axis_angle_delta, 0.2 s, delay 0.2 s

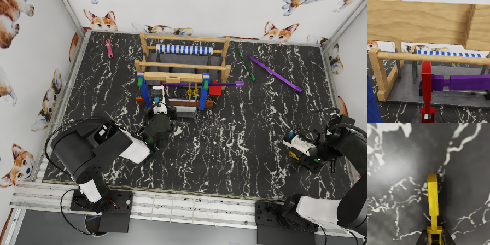R 187 -389 14, 0 -1 -100, 76 -65 0, 12. L 363 134 130, 100 6 -8, 6 -100 5, 13. Camera -33 35 801, 40 3 -92, 8 -100 1

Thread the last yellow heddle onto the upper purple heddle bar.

right position: 0.0 0.0 0.0; gripper: 0.0
left position: 0.2 -0.8 -0.3; rotation: 0.62 0.74 0.28 1.2; gripper: 0.0
